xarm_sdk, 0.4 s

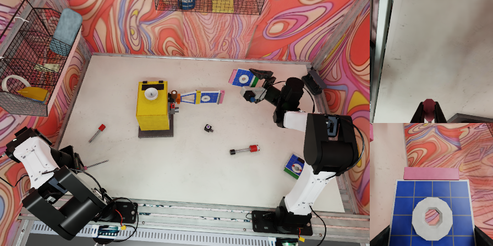R 504 -189 162, 71 70 -10, 31 -18 93, 78. L 124 408 89, 8 -19 -98, 90 43 0, 12. Camera -87 24 853, 48 3 -88, 6 -100 0
right.set_servo_cartesian([504.5, -188.6, 162.3, 96.4, -20.3, 132.6])
right.set_gripper_position(724)
left.set_servo_cartesian([124.0, 407.6, 88.9, -179.8, 12.0, 115.2])
left.set_gripper_position(113)

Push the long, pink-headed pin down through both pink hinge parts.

right.set_servo_cartesian([483.6, -202.1, 121.0, 91.1, -6.7, 137.8])
right.set_gripper_position(333)
left.set_servo_cartesian([123.3, 408.3, 89.0, -179.9, 11.8, 115.0])
left.set_gripper_position(0)
